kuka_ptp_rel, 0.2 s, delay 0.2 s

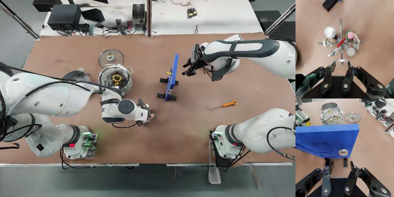R joints 35 -9 -7 -147 53 151 -92, 426 -231 218, 11 53 -84, 98 -21 -1, 58. L joints -48 5 -27 -152 12 160 -30, 109 108 82, 4 -5 -100, -83 -56 0, 44. Camera -51 22 935, 35 1 -94, 0 -100 -1

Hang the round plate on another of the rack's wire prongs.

R: GRIP(58.1)
L: PTP_REL {A1 0.08, A2 -0.10, A3 -0.08, A4 0.02, A5 -0.16, A6 -0.09, A7 0.13}
L: GRIP(4.3)
